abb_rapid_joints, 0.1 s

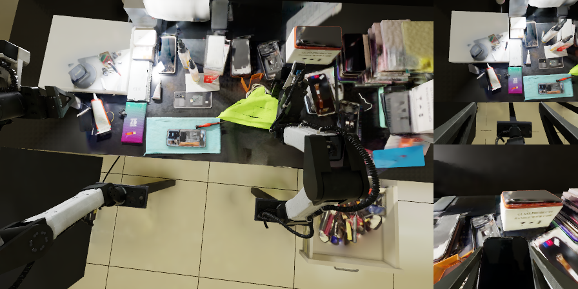R joints 8 114 44 52 15 3, 495 -287 90, 95 -14 -29, -13 -99 4, 70. L joints 13 76 98 -84 6 11, 272 357 324, 49 1 -87, 1 -100 0, 94. Camera 134 -83 759, 13 6 -99, 9 -99 -4
T_ROB_R: MoveAbsJ [7.8,114.4,44.2,52.3,15.4,2.6], vmax, fine, tool0;
T_ROB_R: g_MoveTo 70.0;
T_ROB_L: MoveAbsJ [12.9,75.9,98.1,-83.6,5.8,10.9], vmax, fine, tool0;
T_ROB_L: g_MoveTo 94.0;

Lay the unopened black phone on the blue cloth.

T_ROB_R: MoveAbsJ [7.6,113.0,46.4,56.9,15.3,1.4], vmax, fine, tool0;
T_ROB_R: g_MoveTo 27.9;
